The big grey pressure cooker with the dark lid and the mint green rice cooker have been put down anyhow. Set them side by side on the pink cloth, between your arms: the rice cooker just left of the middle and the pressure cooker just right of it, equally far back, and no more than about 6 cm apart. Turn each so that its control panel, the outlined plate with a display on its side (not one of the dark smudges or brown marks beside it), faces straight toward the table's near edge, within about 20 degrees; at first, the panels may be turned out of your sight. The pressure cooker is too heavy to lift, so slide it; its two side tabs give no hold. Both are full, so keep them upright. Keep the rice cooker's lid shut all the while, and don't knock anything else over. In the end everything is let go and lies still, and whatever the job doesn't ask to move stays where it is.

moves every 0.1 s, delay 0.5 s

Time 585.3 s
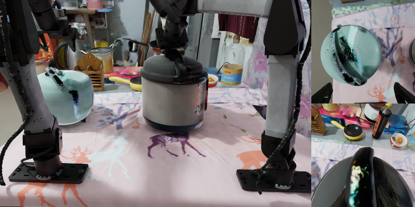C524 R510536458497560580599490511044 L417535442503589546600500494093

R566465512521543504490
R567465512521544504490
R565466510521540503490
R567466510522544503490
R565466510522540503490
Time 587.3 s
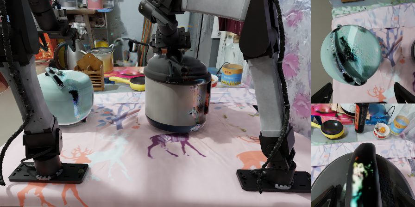C524 R515539460519563575598485487091 L417535442503589546600500494093

R503469500505501503500
R503463499505501503500
R504465499505501501500
R504483499
R501504500498500494500
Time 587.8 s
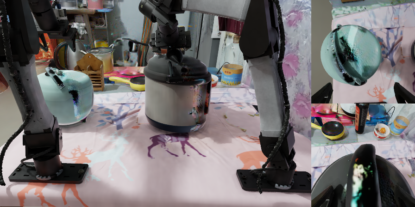C524 R514537460518562576598487487093 L417535442503589545600500494093

R499517500495500492500
R497518501495499493500
R496517502496499493500
R496517502497499494500
R496515502497500495500
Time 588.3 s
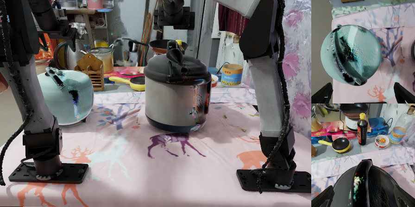C524 R516520460513555582599499485093 L417535442503589545600500494093

R498511501498500496500
R499506501499500497500
hold
R501498499
hold
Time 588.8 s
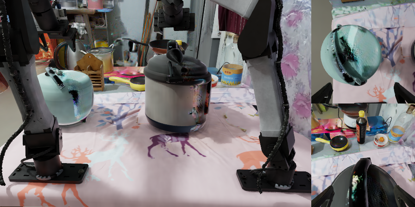C524 R516523460515557581599495485093 L417535442503589545600500494093

hold
hold
hold
R514493502498500500500 L507494512501500502500
R527487505497500500500 L514488523502501504500
